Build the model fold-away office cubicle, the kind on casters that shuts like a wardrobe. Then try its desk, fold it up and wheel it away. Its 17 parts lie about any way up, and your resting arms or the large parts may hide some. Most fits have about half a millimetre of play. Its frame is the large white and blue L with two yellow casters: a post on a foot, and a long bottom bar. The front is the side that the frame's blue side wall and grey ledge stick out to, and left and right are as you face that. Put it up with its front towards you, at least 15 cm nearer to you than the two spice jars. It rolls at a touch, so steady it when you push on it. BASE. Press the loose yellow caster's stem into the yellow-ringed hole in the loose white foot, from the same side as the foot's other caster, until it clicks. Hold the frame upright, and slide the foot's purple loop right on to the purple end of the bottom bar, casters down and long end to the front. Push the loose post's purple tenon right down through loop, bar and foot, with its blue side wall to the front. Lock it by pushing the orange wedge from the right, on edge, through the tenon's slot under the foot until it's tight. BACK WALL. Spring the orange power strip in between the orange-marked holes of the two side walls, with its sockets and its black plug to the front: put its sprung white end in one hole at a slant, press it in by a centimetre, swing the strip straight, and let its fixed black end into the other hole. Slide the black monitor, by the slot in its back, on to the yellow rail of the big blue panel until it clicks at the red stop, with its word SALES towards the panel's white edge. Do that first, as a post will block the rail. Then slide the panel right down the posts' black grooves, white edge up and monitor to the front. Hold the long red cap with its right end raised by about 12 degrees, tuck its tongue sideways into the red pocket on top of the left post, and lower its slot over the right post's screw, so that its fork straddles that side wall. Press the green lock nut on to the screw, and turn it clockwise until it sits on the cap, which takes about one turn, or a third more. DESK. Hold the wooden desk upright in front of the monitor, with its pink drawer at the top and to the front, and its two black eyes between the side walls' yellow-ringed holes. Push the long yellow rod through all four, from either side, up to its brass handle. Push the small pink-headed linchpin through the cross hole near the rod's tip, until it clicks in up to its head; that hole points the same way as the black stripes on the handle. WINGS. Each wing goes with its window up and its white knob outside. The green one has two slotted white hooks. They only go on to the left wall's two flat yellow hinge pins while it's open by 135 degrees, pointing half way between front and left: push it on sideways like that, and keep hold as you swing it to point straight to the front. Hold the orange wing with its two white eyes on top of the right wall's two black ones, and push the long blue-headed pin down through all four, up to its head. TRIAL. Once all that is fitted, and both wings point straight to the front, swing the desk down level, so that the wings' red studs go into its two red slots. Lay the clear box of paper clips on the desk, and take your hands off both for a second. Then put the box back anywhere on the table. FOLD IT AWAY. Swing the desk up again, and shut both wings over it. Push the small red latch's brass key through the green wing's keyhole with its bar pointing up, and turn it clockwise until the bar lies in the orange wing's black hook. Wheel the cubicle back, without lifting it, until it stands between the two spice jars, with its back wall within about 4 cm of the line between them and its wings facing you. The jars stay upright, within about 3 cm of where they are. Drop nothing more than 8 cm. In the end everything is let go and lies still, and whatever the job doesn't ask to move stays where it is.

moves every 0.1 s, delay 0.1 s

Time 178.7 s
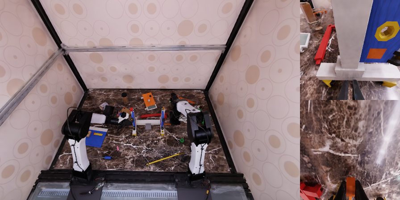C551 R536716367492600501504501400012 L462711364594535503504499400009

L501498501
L501498501
L501498501
L501498501
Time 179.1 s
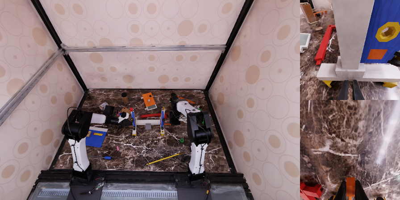C551 R536716367492600501504501400012 L462711365594535504504500400009

L501498501
L501498501
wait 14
R498500500
R497500500
R495500500
R494500500
R494499501499501500490
